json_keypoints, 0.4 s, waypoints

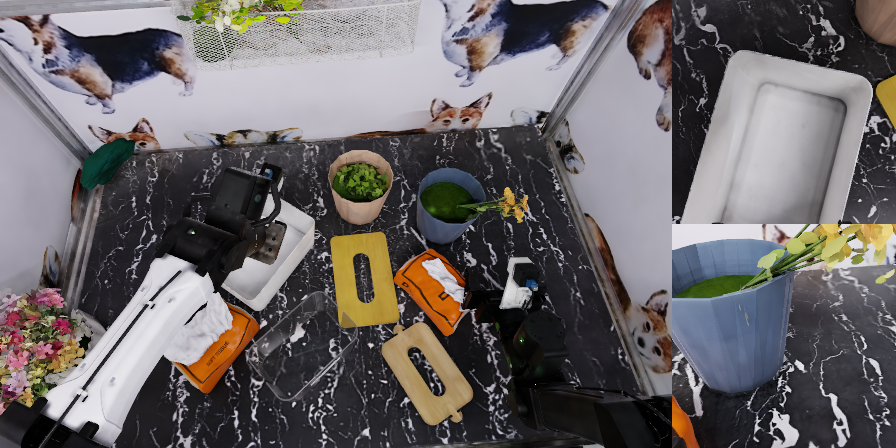R 344 -306 94, 97 -3 -25, -4 -100 -4, 93. L 424 120 187, 53 -10 -84, -39 -91 -15, 51. Camera 79 5 843, 47 -2 -88, -8 -100 -2
{"right": {"points": [227.9, -302.4, 123.3, 346.2, -249.4, 95.7, 342.0, -362.0, 91.5]}, "left": {"points": [359.6, 131.5, 288.3, 409.8, 88.0, 182.2, 437.6, 152.1, 192.6]}}

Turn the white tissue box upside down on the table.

{"left": {"points": [404.9, 82.8, 228.9, 401.2, 48.7, 108.7, 445.3, 103.6, 112.4]}}
